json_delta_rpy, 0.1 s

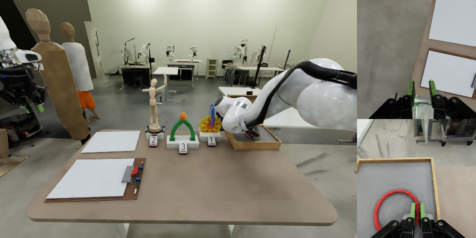R 629 -454 64, 2 -75 -67, -100 -2 0, 6. L 412 559 323, 17 6 -98, 32 -95 0, 26. Camera -87 5 555, 89 0 -46, 1 -100 1

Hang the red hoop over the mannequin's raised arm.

{"right": {"position": {"x": 0.0, "y": 0.2, "z": 8.9}, "grip": 0.00}}
